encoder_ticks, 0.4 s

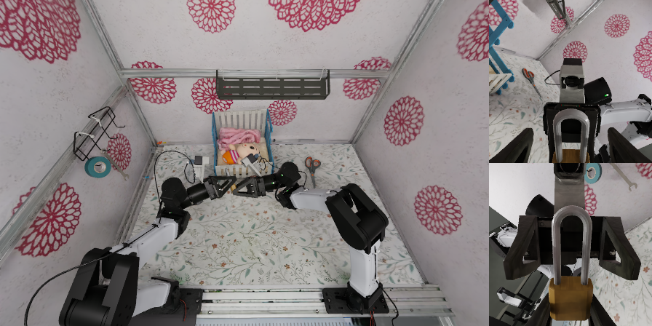R joints 34 119 67 67 -73 64, 293 89 232, -30 95 8, 61 25 -75, 35. L joints -10 78 32 49 52 -53, 322 107 260, 45 -89 3, -59 -27 76, 77. Camera -57 52 804, 64 1 -77, 0 -100 -1
2432,3403,2815,2808,1218,2780,35,1934,2935,2413,2604,2645,1444,77

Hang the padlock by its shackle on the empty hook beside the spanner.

2432,3403,2815,2808,1218,2780,0,1936,2934,2414,2603,2647,1444,15
